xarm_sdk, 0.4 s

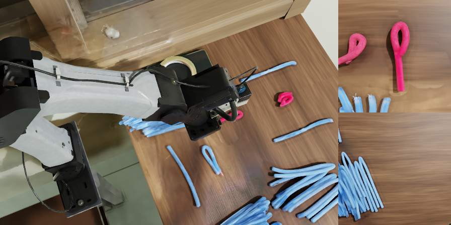R 280 -272 313, 48 -3 -88, -3 -100 1, 92. L 331 194 57, 43 1 -90, -3 -100 -2, 33. Camera 154 4 758, 13 32 -94, 92 -38 0
right.set_servo_cartesian([280.1, -271.9, 312.6, 179.2, -28.8, -1.6])
right.set_gripper_position(850)
left.set_servo_cartesian([330.5, 194.0, 57.3, -178.5, -25.5, -2.6])
left.set_gripper_position(305)

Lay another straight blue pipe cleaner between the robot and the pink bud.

right.set_servo_cartesian([280.1, -271.9, 312.6, 179.2, -28.9, -1.6])
left.set_servo_cartesian([304.9, 201.3, 48.3, -179.5, -26.1, -3.8])
left.set_gripper_position(316)
